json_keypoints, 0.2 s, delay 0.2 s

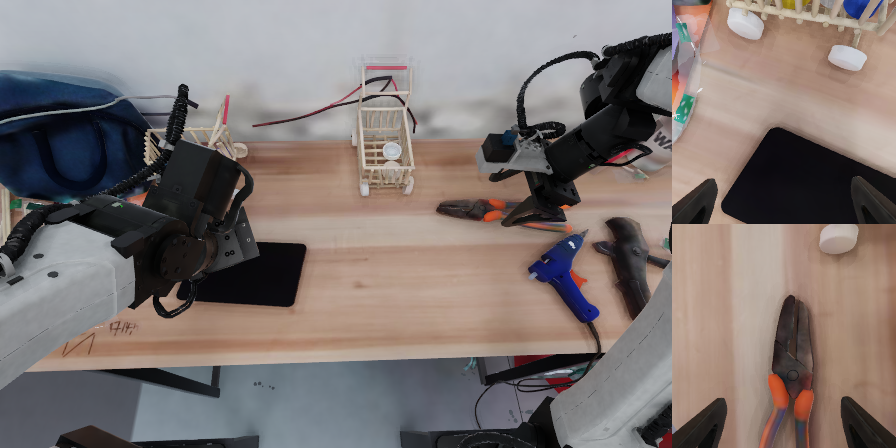R 353 -274 53, -4 46 -89, 100 -3 -6, 81. L 278 175 55, 41 17 -89, 34 -94 -2, 94. Camera 57 4 545, 46 -3 -89, -3 -100 2
{"right": {"points": [357.7, -329.7, 159.3, 303.0, -272.4, 56.0, 403.5, -275.8, 50.1]}, "left": {"points": [228.9, 154.6, 162.4, 298.0, 121.5, 53.9, 259.0, 228.6, 56.3]}}

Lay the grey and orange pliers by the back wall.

{"right": {"points": [354.6, -326.6, 141.5, 306.2, -269.5, 35.1, 406.3, -275.6, 33.6]}, "left": {"points": [248.4, 156.7, 137.0, 327.8, 124.6, 35.4, 289.7, 232.1, 35.6]}}
